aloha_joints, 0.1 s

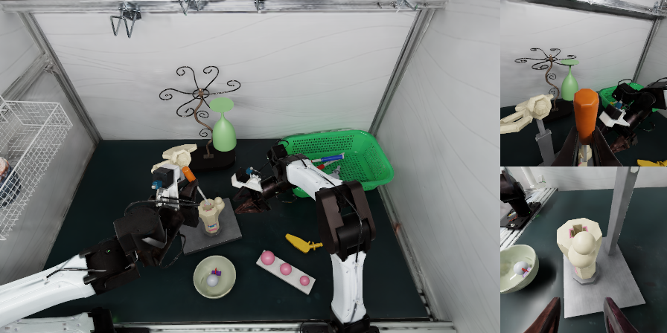R joints 19 117 88 -50 -61 -72, 343 -32 137, -20 86 -48, 98 17 -9, 45. L joints -62 59 50 5 -43 -7, 262 69 348, 95 -32 -6, -31 -95 8, 16. Camera -140 -65 878, 65 0 -76, -1 -100 0
[-1.077, 1.037, 0.865, 0.096, -0.752, -0.128, 0.17, 0.334, 2.041, 1.535, -0.866, -1.068, -1.253, 0.48]

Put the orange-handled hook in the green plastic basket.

[-0.983, 0.911, 0.709, 0.149, -0.413, 0.025, 0.00, 0.350, 1.988, 1.559, -0.987, -1.059, -1.290, 0.48]
